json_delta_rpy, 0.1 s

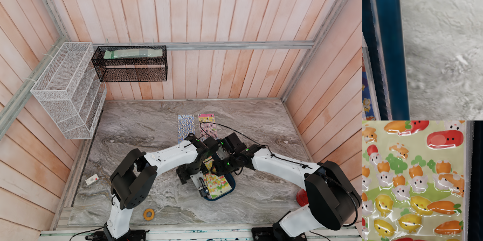R 260 -93 65, 17 40 -90, 38 -87 -31, 42. L 225 21 64, -2 4 -100, -41 91 4, 74. Camera -108 68 874, 63 -1 -78, -2 -100 -1

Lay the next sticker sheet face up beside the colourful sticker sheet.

{"right": {"position": {"x": 0.7, "y": -1.4, "z": 5.1}, "rotation": {"roll": 2.5, "pitch": 1.0, "yaw": 0.0}, "grip": 0.35}, "left": {"position": {"x": -0.7, "y": 0.7, "z": -0.4}}}
